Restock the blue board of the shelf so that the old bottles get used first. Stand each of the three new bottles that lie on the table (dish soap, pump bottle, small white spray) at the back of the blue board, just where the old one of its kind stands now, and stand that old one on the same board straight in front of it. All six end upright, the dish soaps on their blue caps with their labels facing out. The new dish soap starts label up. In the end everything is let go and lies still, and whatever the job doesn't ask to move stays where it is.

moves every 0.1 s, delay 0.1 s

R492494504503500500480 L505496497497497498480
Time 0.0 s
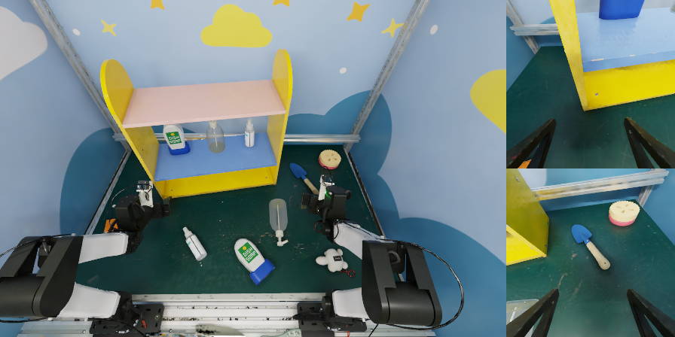C551 R564677360502558581600506494092 L408678359500547588600499500093

R484489508506501500480 L510492494493495496480
R473482513509500500489 L514490492491494495489
R468476518512500500500 L512486492492493494500
R470473521513501501500 L508493490491492495500
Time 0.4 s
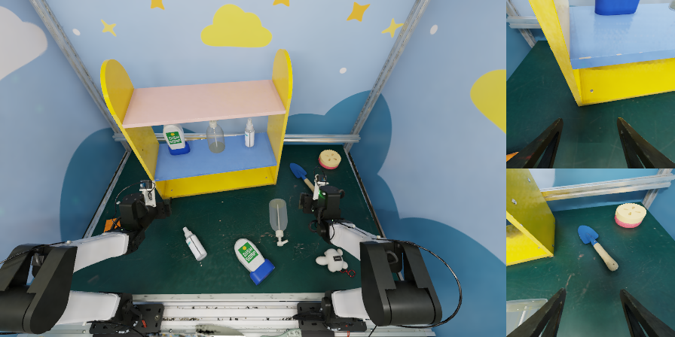C551 R556675361500556583600504498073 L413676357500553585600496502073

R470469523515502501500 L507499487488492495500
R469464525516502501500 L508499486488492495500
R466462524517502501500 L508495487489493495500
R477468520515503502500 L505495490492494496500
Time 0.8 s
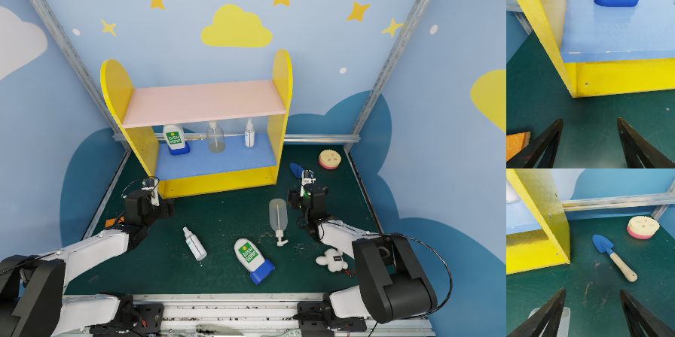C551 R544670366497548588600503501073 L417676353498562579599492509073

R478469519515503502500 L505496489492494497500
R475468519515503503500 L507496488491493496500
R468464521516502503500 L510493486490493496500
R473467518514501503500 L506491490493494497500
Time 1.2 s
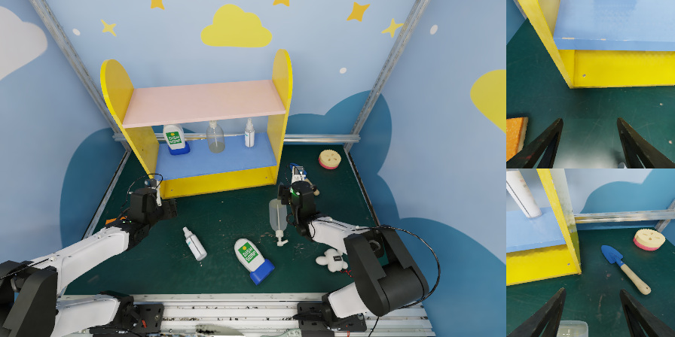C551 R537666369497541591600502502073 L419676350497568573599490513073

R475467518515502502500 L506492488492494497500
R473467518515502501500 L506494485490493497500
R467465520516501500500 L510492483489493496500
R473468515514501500500 L507491487492494497500
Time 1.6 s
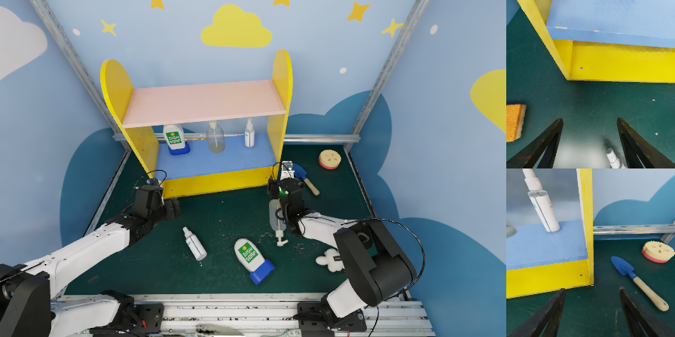C551 R525660373495531595600501505073 L423674347497575566597488519073

R475468517515502500500 L506495484490493497500
R474468519515502501500 L506499481487492498500
R466466522516501501500 L510499479485491497500
R474470516513501501500 L506500484488493498500
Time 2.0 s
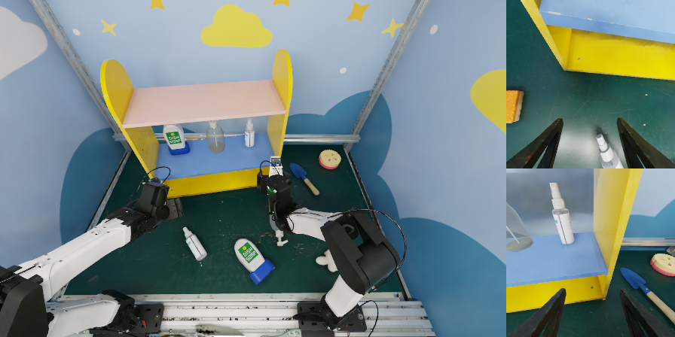C551 R515656378494522597600499506073 L427672344497581559596486525073

R477470519514502502500 L507503479486493498500
R477471524514502501500 L509503475484492497500
R471471530515501501500 L516499473482492496500
R477476521512500501500 L511499479486494496500
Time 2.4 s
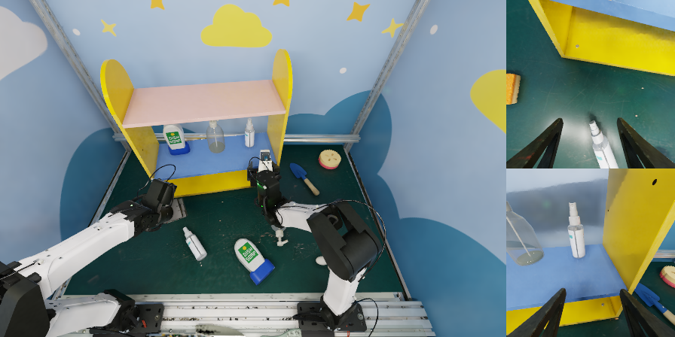C551 R507651385494513599600498507073 L432671340497587550594485532073

R483478525511500502500 L510500476484493496500
R487480532511500503500 L511502471482492497500
R485481542511499503500 L516499469480492496500
R490486531509499502500 L511499474484493497500
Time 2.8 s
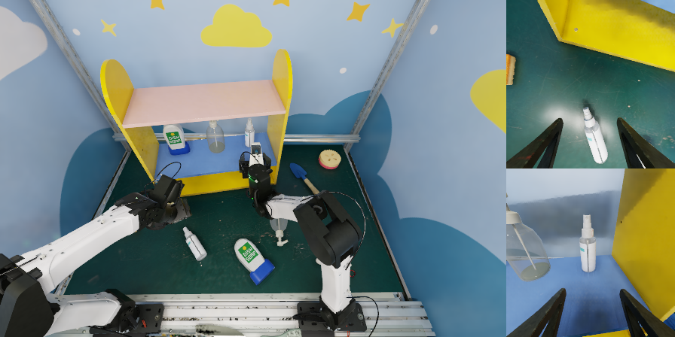C551 R500648394493505600600498507073 L437670335498592539591485539073

R496488527506500501500 L512499468481491497500
R496488526504500501500 L516499461477489497500
R496488522504500501500 L523500456473487497500
R498494513 L521501455472486497500
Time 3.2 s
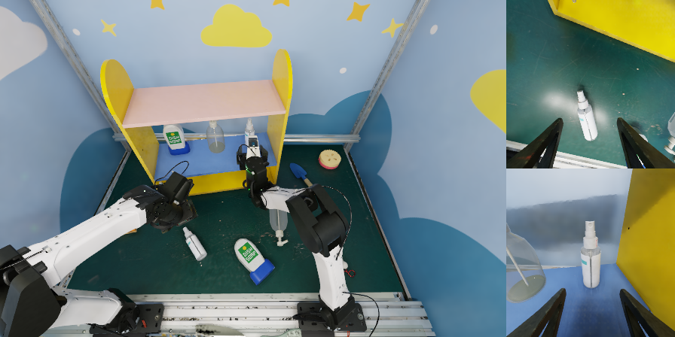C551 R499646402493501600600499507073 L444668329501597525587487548073

R500500505 L511503461476487499500
R499500504 L504511466480489500500
R499500504 L500516472483491502500
R499499504 L500519475485493502500
